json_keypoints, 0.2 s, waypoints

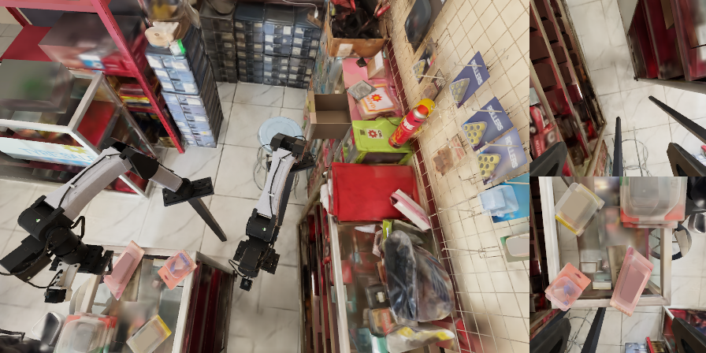R 274 -480 535, 31 -11 -94, -35 -94 0, 92. L 375 -32 395, 26 -18 -95, -57 -82 0, 91. Camera 466 -26 1313, -39 11 -91, 28 96 0
{"right": {"points": [236.5, -466.5, 648.1, 293.3, -427.9, 534.8, 253.7, -532.6, 534.6]}, "left": {"points": [344.0, -10.5, 508.8, 343.7, -77.5, 394.9, 407.0, 13.4, 395.1]}}

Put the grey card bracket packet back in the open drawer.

{"right": {"points": [236.5, -466.3, 648.1, 293.2, -427.7, 534.8, 253.5, -532.4, 534.6]}, "left": {"points": [351.8, 58.2, 518.8, 367.1, -12.1, 407.5, 416.7, 88.4, 407.4]}}
